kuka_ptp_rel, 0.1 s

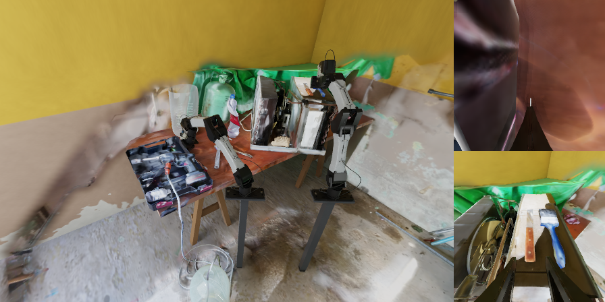R joints 7 109 135 -51 9 5, 513 -196 448, 91 -5 -40, -6 -100 -2, 46. L joints 41 145 123 -58 -11 3, 377 606 15, 1 27 -96, 63 -75 -20, 1. Camera -818 308 874, 82 2 -58, 3 -100 1

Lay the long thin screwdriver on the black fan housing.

R: GRIP(46.2)
L: PTP_REL {A1 -0.04, A2 -0.16, A3 -0.32, A4 0.12, A5 -0.13, A6 -0.13}
L: GRIP(0.0)
